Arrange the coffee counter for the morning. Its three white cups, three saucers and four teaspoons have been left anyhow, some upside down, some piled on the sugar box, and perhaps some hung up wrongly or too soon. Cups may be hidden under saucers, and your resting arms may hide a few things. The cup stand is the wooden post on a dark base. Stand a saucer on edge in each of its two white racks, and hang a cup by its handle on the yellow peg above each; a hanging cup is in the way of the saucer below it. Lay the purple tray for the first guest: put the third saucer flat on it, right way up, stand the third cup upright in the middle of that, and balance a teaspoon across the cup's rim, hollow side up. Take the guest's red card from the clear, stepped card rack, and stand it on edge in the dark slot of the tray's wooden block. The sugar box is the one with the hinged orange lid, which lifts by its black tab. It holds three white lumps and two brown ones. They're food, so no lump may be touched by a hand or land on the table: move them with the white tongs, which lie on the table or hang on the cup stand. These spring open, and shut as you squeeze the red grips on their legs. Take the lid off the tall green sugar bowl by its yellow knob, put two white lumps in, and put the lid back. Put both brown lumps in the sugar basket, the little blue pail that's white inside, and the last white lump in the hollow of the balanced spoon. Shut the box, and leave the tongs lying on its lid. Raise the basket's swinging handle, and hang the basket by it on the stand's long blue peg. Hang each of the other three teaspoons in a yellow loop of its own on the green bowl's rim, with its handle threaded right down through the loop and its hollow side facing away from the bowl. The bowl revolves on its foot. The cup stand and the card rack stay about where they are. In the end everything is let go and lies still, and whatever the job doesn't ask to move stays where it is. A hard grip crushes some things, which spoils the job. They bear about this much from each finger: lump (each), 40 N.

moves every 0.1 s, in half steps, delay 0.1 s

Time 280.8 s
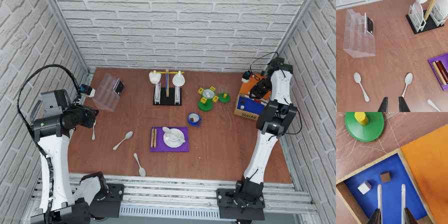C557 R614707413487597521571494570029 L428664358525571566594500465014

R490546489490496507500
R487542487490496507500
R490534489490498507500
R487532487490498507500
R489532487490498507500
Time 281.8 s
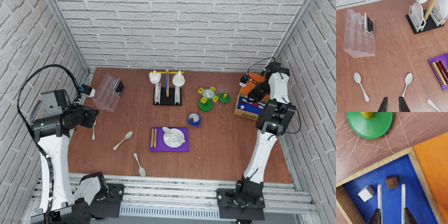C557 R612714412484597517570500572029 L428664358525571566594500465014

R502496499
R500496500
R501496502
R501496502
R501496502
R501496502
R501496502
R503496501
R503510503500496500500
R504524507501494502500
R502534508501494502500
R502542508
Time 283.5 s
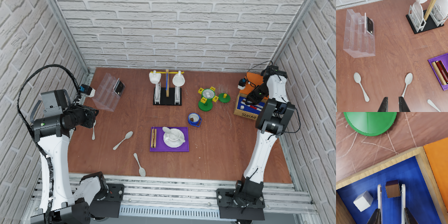C557 R612720412482597515568501573029 L428664358525571566594500465014

R503512503
R503512501
R503510501
R503510501
R503508501
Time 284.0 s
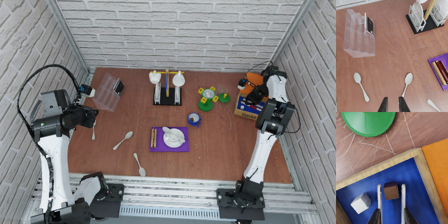C557 R612720413482597516568500574029 L428664358525571566594500465014

R502508499498500501488
R501506497498500501488
R501504497498500501493
R501502497497500499495
R501502497497500499495
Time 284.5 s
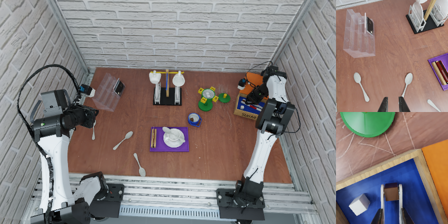C557 R612721413482597516567500574023 L428664358525571566594500465014

R501502497497500499495
R501492497497500499505
R502484499
R502470499
R501458497
R501446497
R501440496
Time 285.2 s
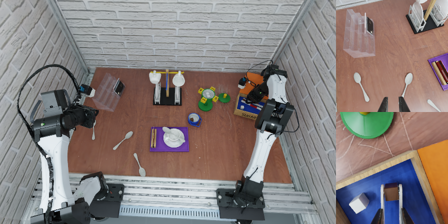C557 R612719414482597516567501574023 L428664358525571566594500465014

R500456494
R499474490
R499486490
R500488494
R501488497
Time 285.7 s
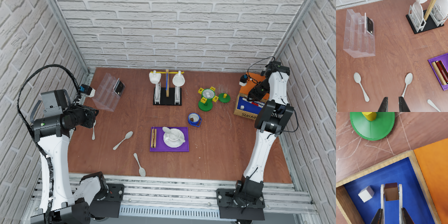C557 R612714413481597515567502574023 L428664358525571566594500465014

R502484499
R503484501
R503486501
R503486501
R503488501
R501488502
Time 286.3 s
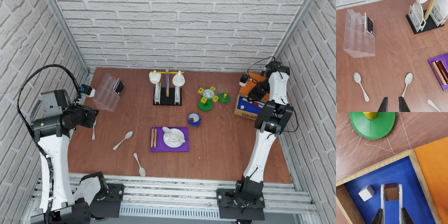C557 R612714413482597514567502574023 L428664358525571566594500465014

R501488502
R501488502
R501488502
R501490502
R501490502
R500490500
R500492500
R500492500
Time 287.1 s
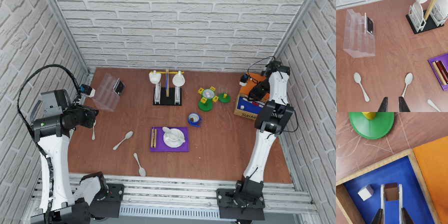C557 R612714413482597515567501574023 L428664358525571566594500465014

R500494500
hold
hold
hold
hold
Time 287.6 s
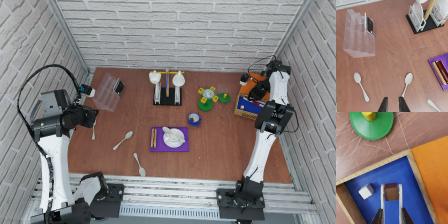C557 R612712413483597516567500574023 L428664358525571566594500465014

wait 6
R472498486500492500500
R445492474497482499500
R415482464501470496500
R395470475508462491500
R370472468507454489500
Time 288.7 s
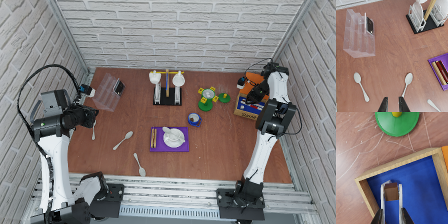C557 R605711406481598510562504579023 L428664358525571566594500465014

R359476461506450487500
R357486460503452489500
R357494462501454491500
R364502470499460492500
R371508472498464492500
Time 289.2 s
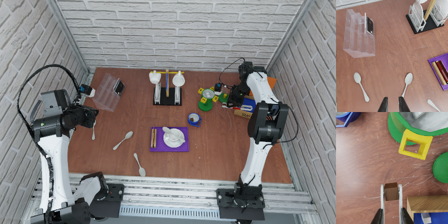C557 R575704396483598506534500594023 L428664358525571566594500465014

R374512475498468492500
R376512475498468494500
R391514476498472494500
R403514479498478494500
R439530488499488496500
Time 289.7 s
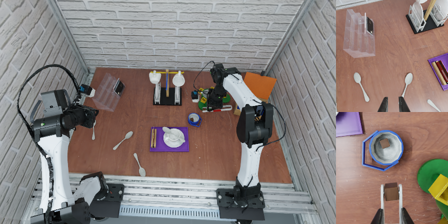C557 R548704391485599501509500600023 L428664358525571566594500465014

R467546496499496496500
R488546502
R496534506
R497522509
R498520507
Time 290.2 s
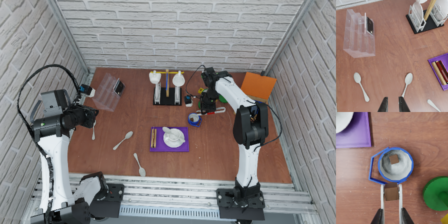C557 R542708389486599500503500600023 L428664358525571566594500465014

R497520505
R497520503
R499518503
R500518500
R499518498
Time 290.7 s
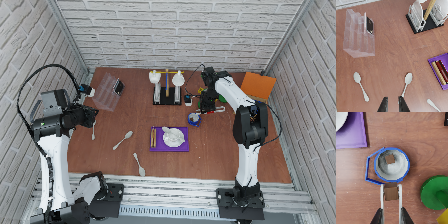C557 R542708390486599502505499600023 L428664358525571566594500465014

R497516499
R497514499
R497508499
hold
hold
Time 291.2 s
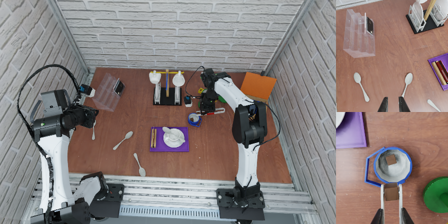C557 R543710389487599500505501600023 L428664358525571566594500465014

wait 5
R498504501
R497510499
R496516499500498500500
R496520499
R494520502
R496520501502498499500
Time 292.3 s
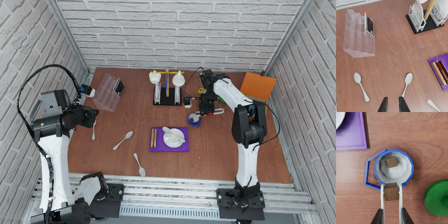C557 R542712389487599500505501600023 L428664358525571566594500465014

R498518501
R500514500
R501506502
R501506502
R502506499
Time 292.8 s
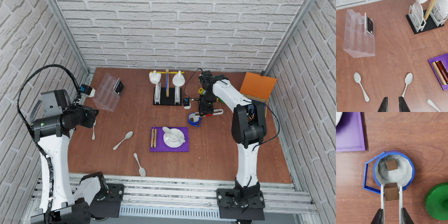C557 R541714389487599501504500600023 L428664358525571566594500465014

R502504499
R502504499
hold
hold
R500512500
R500520500
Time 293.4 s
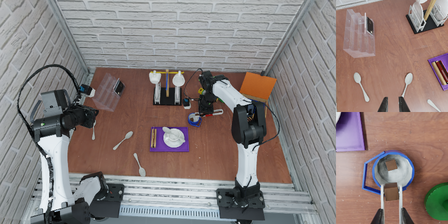C557 R541714389487599501504500600023 L428664358525571566594500465014

R500522500
R499522503
R499520503
R499516504
R499516503
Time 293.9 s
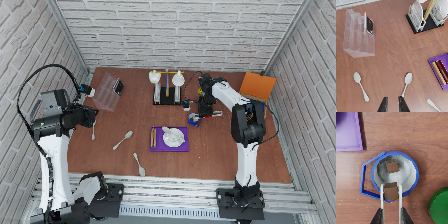C557 R541718389488599500504500600023 L428664358525571566594500465014

R497514505
R499512503
R499508503
hold
hold
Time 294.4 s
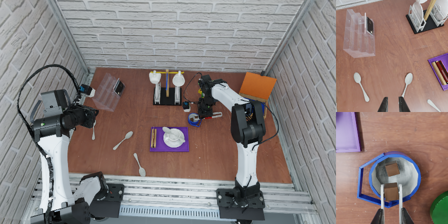C557 R541720389487599501504500600023 L428664358525571566594500465014

hold
hold
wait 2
R500498500500500500514
R500498500500500500505
hold
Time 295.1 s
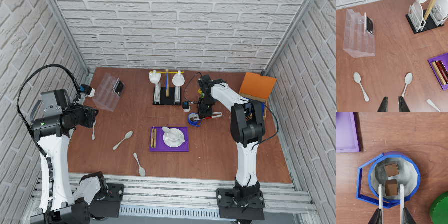C557 R541720389487599500504500600030 L428664358525571566594500465014

R500498500500500500495
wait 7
R499488503
R499476503
R500460500500500500500
R501448497
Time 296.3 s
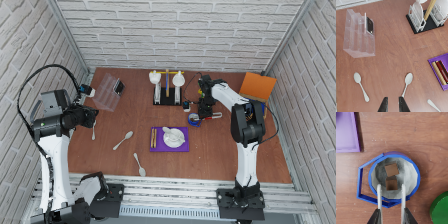C557 R541720389487599500504500600029 L428664358525571566594500465014

R509446495497498499500
R517448493497498497500
R552450500497498490500
R587458508498500486500
R619458516496502482500
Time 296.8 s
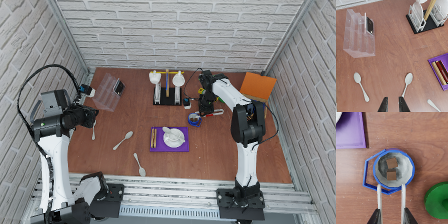C557 R542713389489599499502501600029 L428664358525571566594500465014

R642460524498506480500
R638466525498504480500
R631476521496502480500
R629488522494502481500
R634496524496502480500
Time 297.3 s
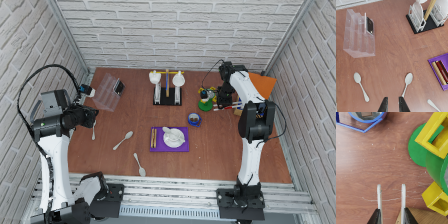C557 R567706397499600501508499600029 L428664358525571566594500465014

R646510524495504478500
R653518526495506478500
R644522523493506479500
R631522521494506481500
R604516515496504487500
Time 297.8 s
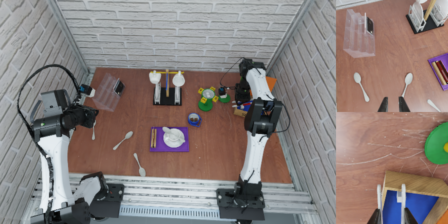C557 R594710404510599500514499599029 L428664358525571566594500465014

R582510513497504490500
R552500504498502492500
R530496497
R515494489
R511494490
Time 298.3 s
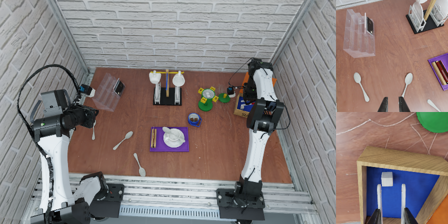C557 R606713407514599499517498599029 L428664358525571566594500465014

R510494493
R510494493
R511494494
R510494497
R508494498
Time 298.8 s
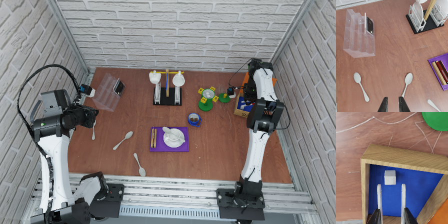C557 R606712407515599498516500599029 L428664358525571566594500465014

R506498498
hold
hold
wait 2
R499516498500498500500
R503530497501498497500
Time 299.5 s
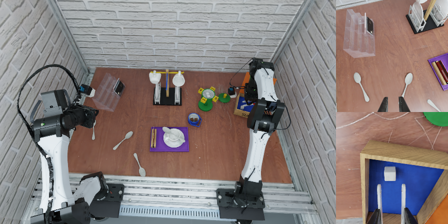C557 R607712406516599498516500599029 L428664358525571566594500465014

R504538499
R504522507507498496500
R503502516511498496500
R501500516511498496500
R502500514510498497500
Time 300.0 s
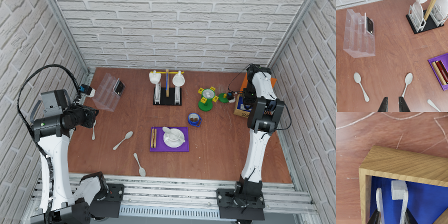C557 R608720405516599494516503599029 L428664358525571566594500465014

R501498508508500498500
hold
R498494501
R497488503
R497488503
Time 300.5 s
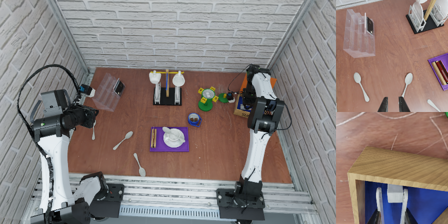C557 R608721405517598496516501599029 L428664358525571566594500465014

R497486503
R497484505
R497484505504500499488
R499488504502500499488
R499494503502500499493
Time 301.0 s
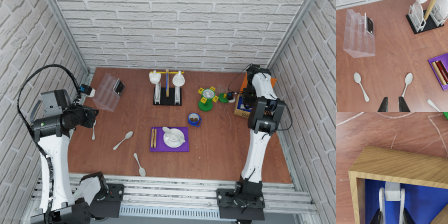C557 R608721405517598497516500599024 L428664358525571566594500465014

R501496502502500499495
R501496502500500500495
R501496502500500500495
R501490502500500500505
R500482500
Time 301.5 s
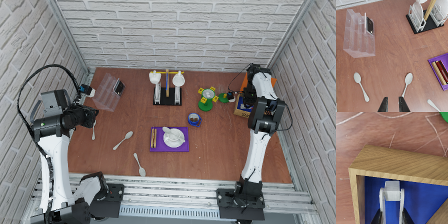C557 R608720406517598498516499599023 L428664358525571566594500465014

R499472498
R498466494
R498462492
R499466490
R498482488492500502500
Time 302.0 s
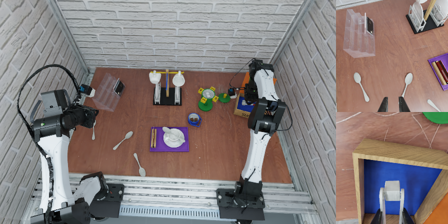C557 R608712407518598501516496599023 L428664358525571566594500465014

R498502486490500503500
R497522484489500504500
R496526489490500503500
R498526492492500502500
R498526492492500502500
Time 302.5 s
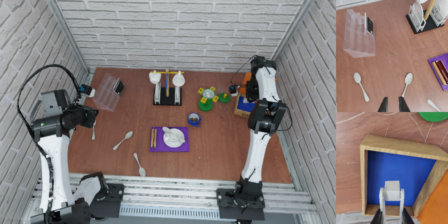C557 R608707407518598502516496599023 L428664358525571566594500465014

R498526492492500502500
R498524494492500502500
R499520496494500502500
R499518498
R497514499
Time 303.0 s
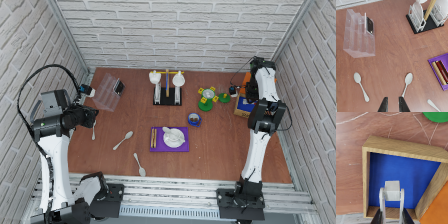C557 R608709406518598499516498599023 L428664358525571566594500465014

R497506499
R498502501
hold
hold
hold
hold
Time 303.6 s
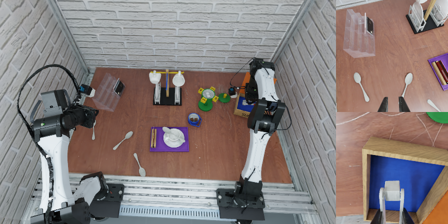C557 R608711406517598498516499599023 L428664358525571566594500465014

hold
R474496490501502502500
R445492480501506502500
R412486467503512503500
R386456474516518503500
R368436469522524503500
R355440448514528510500
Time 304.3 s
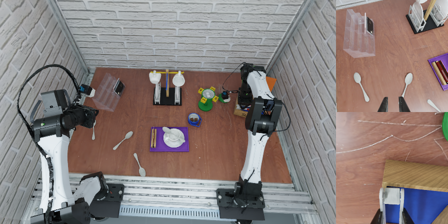C557 R597714400517598494521502598023 L428664358525571566594500465014

R349450443512530511500
R352456445511534509500
R349456443511534509500
R348454444513532508500
R348454438511532509500
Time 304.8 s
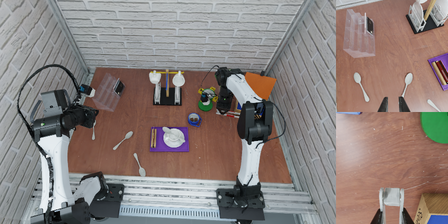C557 R566709388513599493532502595023 L428664358525571566594500465014

R351456435509532510500
R352456432507534510500
R355458429506534511500
R356456431505532509500
R353452434507530510500
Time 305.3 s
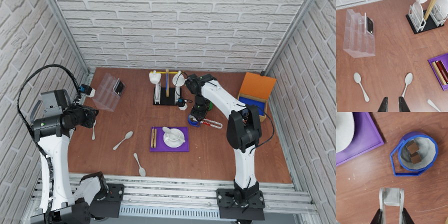C557 R536706375511599493543501590023 L428664358525571566594500465014

R361452448508528512500
R373466453506524511500
R395486462502520508500
R410496468502514506500
R439512480502510506500
